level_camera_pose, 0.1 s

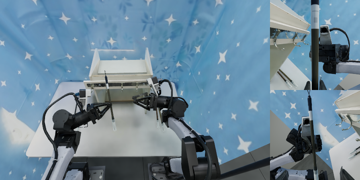R 6 499 368, -99 -12 2, -7 65 75, 67. L -116 506 344, 88 -11 46, 32 -59 -74, 10. Camera 849, 0 76 65, 100 -1 0
R502625342401488502493565575067 L471627336588489546532441426010

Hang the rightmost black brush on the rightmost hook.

R501623342401488501493564576067 L483631330597488522510436424000
